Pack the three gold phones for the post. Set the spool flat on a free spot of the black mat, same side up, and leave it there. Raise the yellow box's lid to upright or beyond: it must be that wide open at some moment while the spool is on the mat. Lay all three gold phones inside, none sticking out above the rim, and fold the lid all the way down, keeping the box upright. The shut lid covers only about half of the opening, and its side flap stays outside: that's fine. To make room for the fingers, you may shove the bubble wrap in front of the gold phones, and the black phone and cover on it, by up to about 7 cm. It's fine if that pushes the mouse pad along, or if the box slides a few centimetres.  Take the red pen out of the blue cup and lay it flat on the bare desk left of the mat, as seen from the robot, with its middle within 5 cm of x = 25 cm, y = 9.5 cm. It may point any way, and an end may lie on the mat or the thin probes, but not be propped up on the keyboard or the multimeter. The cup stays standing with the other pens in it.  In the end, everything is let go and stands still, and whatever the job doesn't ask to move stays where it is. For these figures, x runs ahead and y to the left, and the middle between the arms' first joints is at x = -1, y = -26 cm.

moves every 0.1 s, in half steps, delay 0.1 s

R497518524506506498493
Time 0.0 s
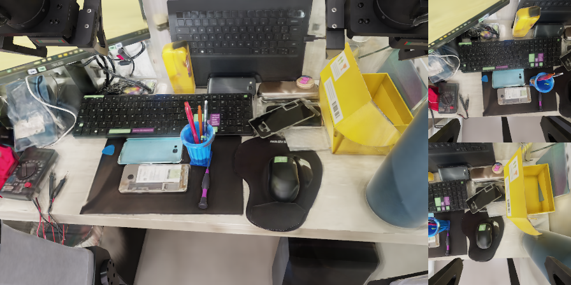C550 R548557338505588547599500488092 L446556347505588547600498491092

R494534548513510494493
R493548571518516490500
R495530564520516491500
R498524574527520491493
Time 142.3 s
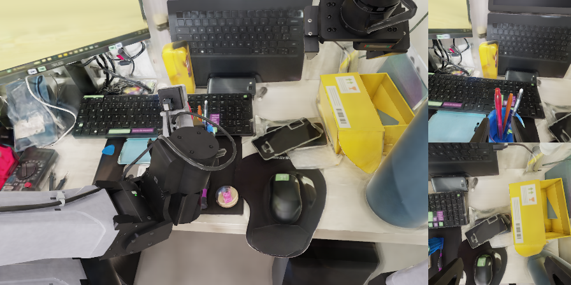C550 R547569356505588547600499491091 L483592345497519598600493504026

R497504503 L496502514
R497504503 L497498509
R497504503 L497498505
R497504503 L497500503
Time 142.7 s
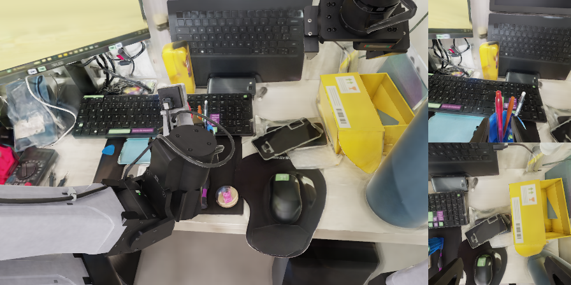C550 R547569356505588547600499491091 L483592347497518598600492504026

R499504503 L496502501
R499504503 L494504502
R499504503 L494502502
hold
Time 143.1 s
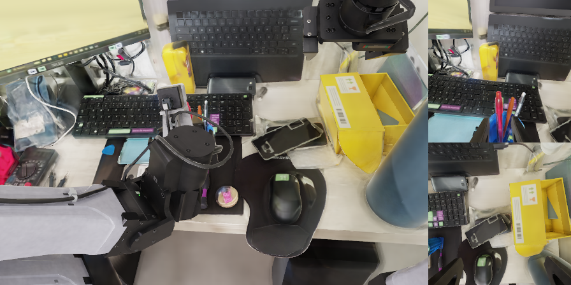C550 R547569356505588547600499491091 L483592347497517599600492504026

hold
hold
hold
hold
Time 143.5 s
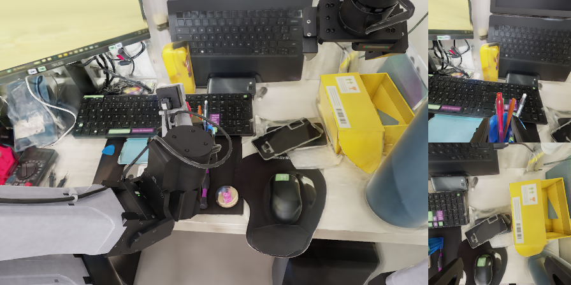C550 R547569356505588546600499491091 L483592347497516599600492504026

hold
L500510515
L500514525501498502500
L502512525
L505504523
L507492521508502493500
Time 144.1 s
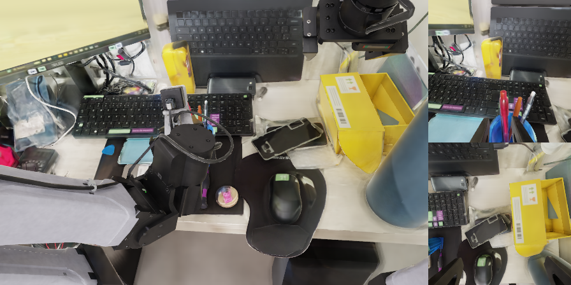C550 R547569356505588546600499491091 L482596350495518598600495506026

L505494523507502496500
L507492515507502496500
L507490515507502496495
L507492515507502496495
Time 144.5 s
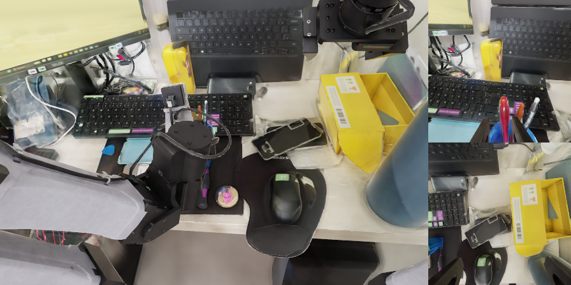C550 R547569356505588546600499491091 L482597353495517598600494506025

L503496516505502496500
L505492515505504496500
L509488514507504496500
L509490510507504496500
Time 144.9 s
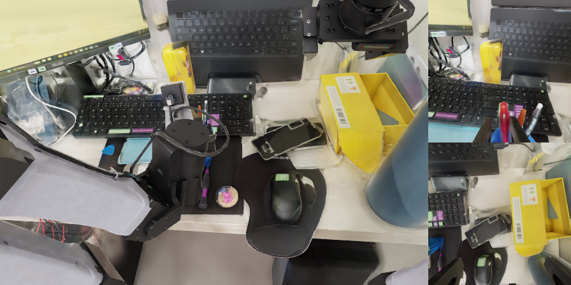C550 R547569356505588546600499491091 L482597355495515599600493506022

L510492505505504496500
L507490502505502496500
L505490503
L503494501
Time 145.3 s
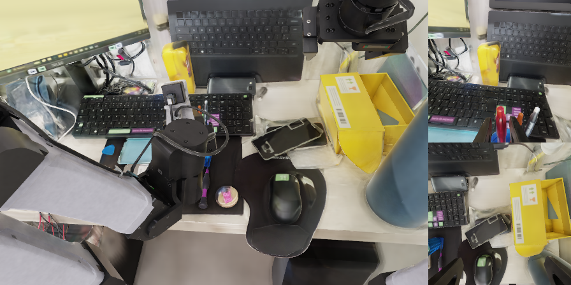C550 R547569356505588547600499491091 L482596356496514599600492505022

L503496501
hold
hold
hold
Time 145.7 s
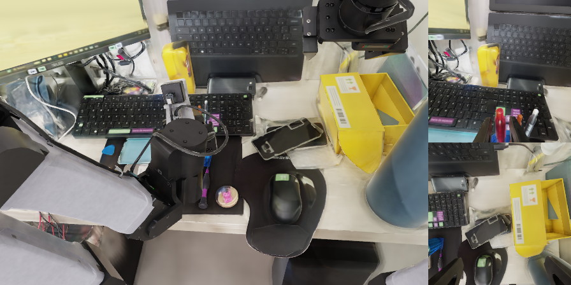C550 R547569356505588547600499491091 L482596356497513599600492504022

L502500499500500500495
L502498499500500500495
L502498499500500500492
L502500499500500500492
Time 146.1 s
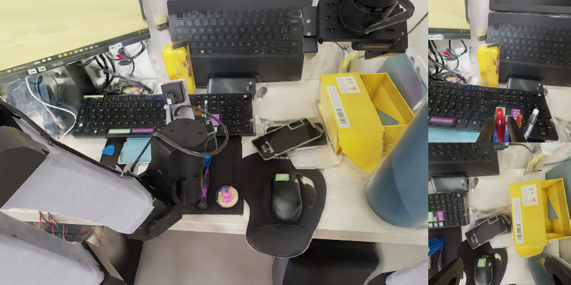C550 R547569356505588547600499491091 L482596356497513599600492504016

L502498499500500500493
L502498499500500500495
L500498500500500500495
L501500502500500500495
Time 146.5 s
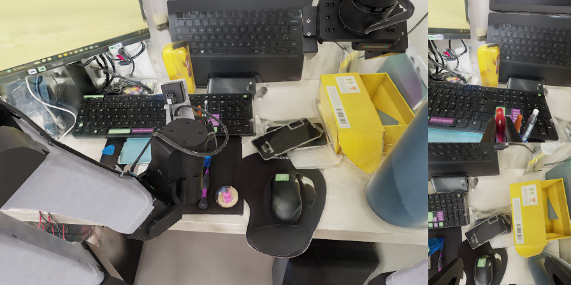C550 R547569356505588547600499491091 L482596356497513599600492504011

L492454496511500488506
L484408490524498476500
L477368488532498469500
L473356488531496467500
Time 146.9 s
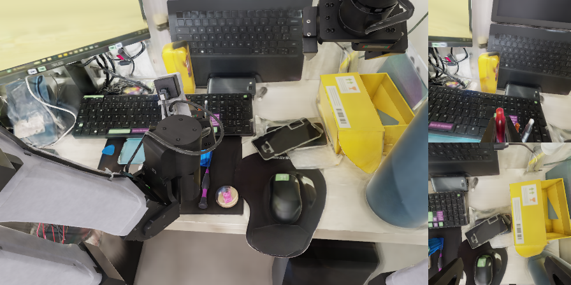C550 R547569356505588547600499491091 L482588355497506600599484504011

L473366488526496475500
L475370489521496479500
L475376487516498484500
L473380488511498488500
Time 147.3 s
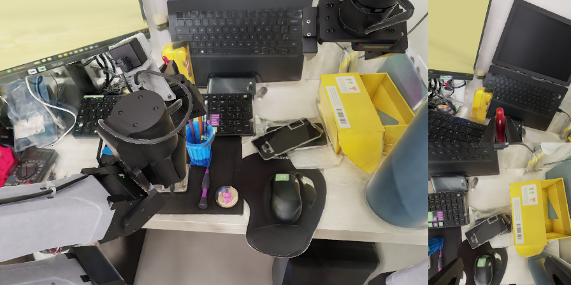C550 R547569356505588547600499491091 L478564352496488599594467500011

L463398495505498503500
L457414503499496515500
L453464511482502529500
L459500515469510539500
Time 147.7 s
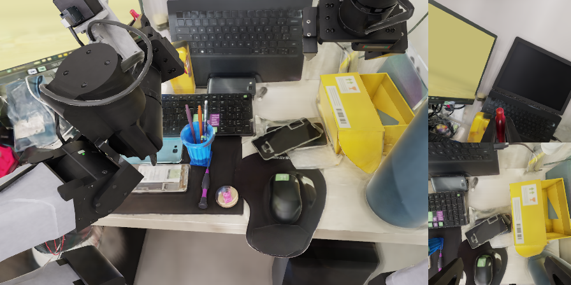C550 R547569356505588547600499491091 L470546352490481598593463502011

L461528515457518543500
L468540512453522544500
L474546510451526543500
L477548507450528541500
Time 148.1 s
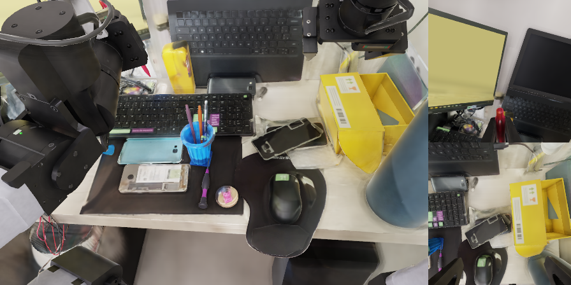C550 R547569356505588547600499491091 L459546355492496600598480507011

L476550503450528535500
L475550502450526528500
L475560502447524517500
L473572502442522510500
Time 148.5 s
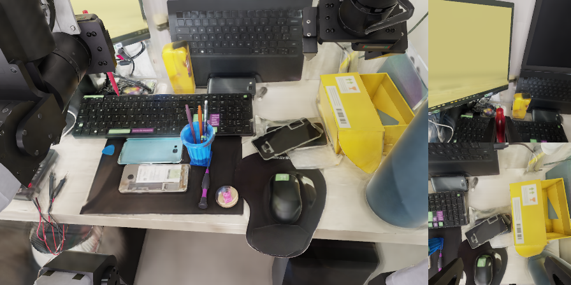C550 R547569356505588547600499491091 L451551356496517598600498504011

L472578498442520504500
L471576495444520501500
L472572492446518501500
L470568493448518500500
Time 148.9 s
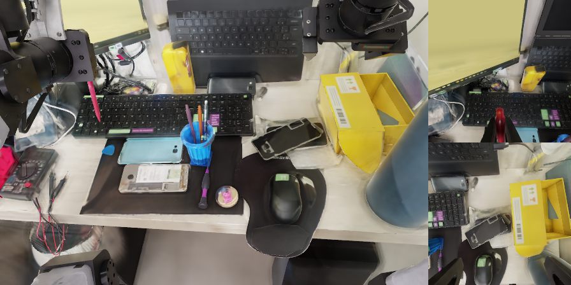C550 R547569356505588547600499491091 L442563358499546589600501501011

L472566490448516500500
L469566489448514500500
L472568486448514500500
L472570484447512498500
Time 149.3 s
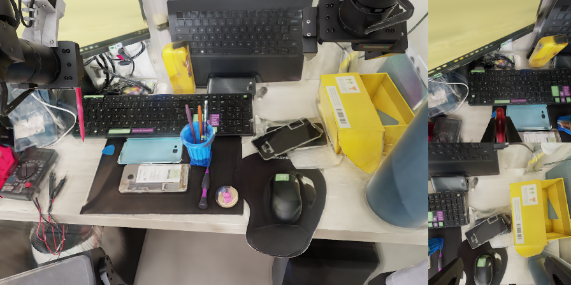C550 R547569356505588547600499491091 L435574359501568573600502496011

L473576481449510499500
L473580481451508499500
L479562479462506500500
L477562480463502501500
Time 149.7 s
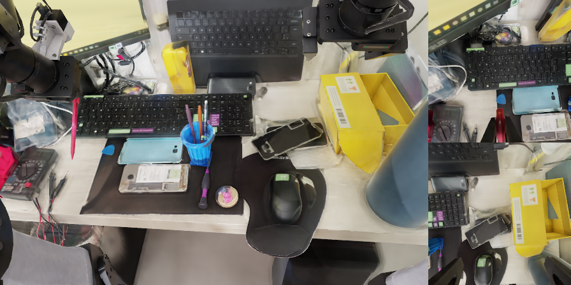C550 R547569356505588547600499491091 L430587359505584554600500492011

L472566479461500504500
L473560481463500503500
L470572478459498505500
L470574478458498505500
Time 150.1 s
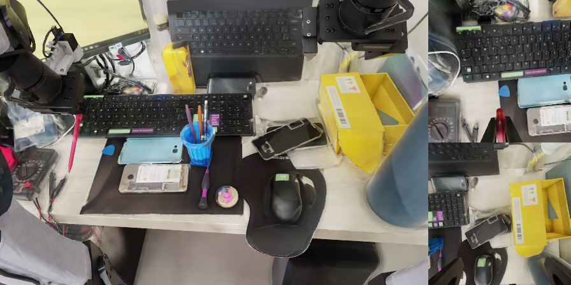C550 R547569356505588547600499491091 L428597358505592539599498490011

L474564479462498506500
L474570477459498505500
L475572474458498505500
L476564476461498504500
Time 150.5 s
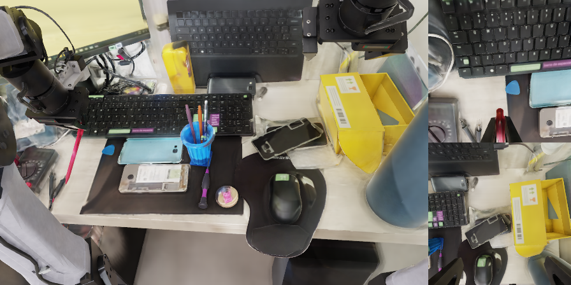C550 R547569356505588547600499491091 L424609358503597523600499490011

L483564474466498505500
L492552475473500502500
L496544480480500502500
L497542484482500502500
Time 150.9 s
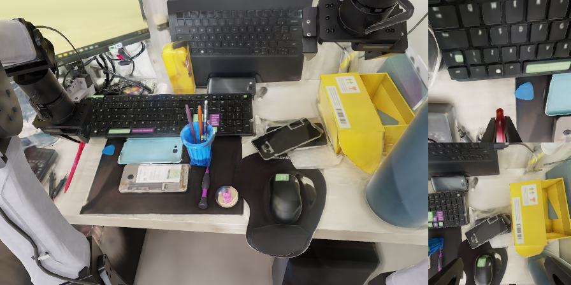C550 R547569356505588547600499491091 L422619357502599511600499491011

L499538484484500501500
L499528484486498502500
L501524485488500502500
L501526485488500502500
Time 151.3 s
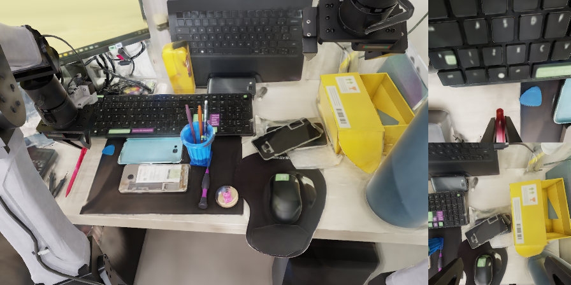C550 R547569356505588547600499491091 L421623356501600507600499491011

L505528484487500500500
L505532482487498500500
L507532481487498500500
L506532479485500500500
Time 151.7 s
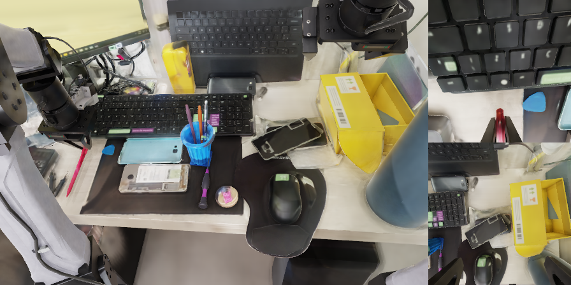C550 R547569356505588547600499491091 L420624357501600507600500491011

L507530477485498499500
L507524475485498499500
L507518475487498498500
L507516475487498500500
